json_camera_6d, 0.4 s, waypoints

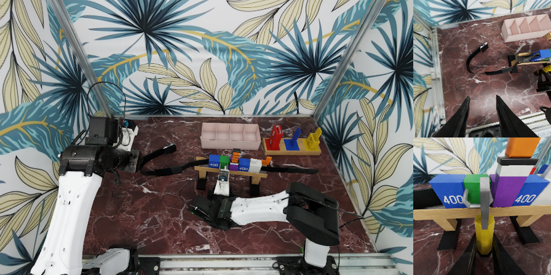R 68 179 838, 19 -48 86, 98 13 -14, 22. L -235 69 688, 10 10 99, 98 15 -12, 43. Camera 865, 1 -63 -77
{"right": {"position": [0.068, 0.179, 0.838], "rotation": [0.043, -0.867, -0.496, 0.981, 0.129, -0.141], "gripper": 0.022}, "left": {"position": [-0.235, 0.069, 0.688], "rotation": [0.162, -0.983, 0.081, 0.982, 0.152, -0.115], "gripper": 0.043}}

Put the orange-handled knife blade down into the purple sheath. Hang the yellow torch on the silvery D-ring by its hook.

{"right": {"position": [0.061, 0.189, 0.844], "rotation": [0.062, -0.871, -0.488, 0.984, 0.135, -0.117], "gripper": 0.000}, "left": {"position": [-0.235, 0.069, 0.688], "rotation": [0.163, -0.983, 0.080, 0.981, 0.153, -0.116], "gripper": 0.044}}
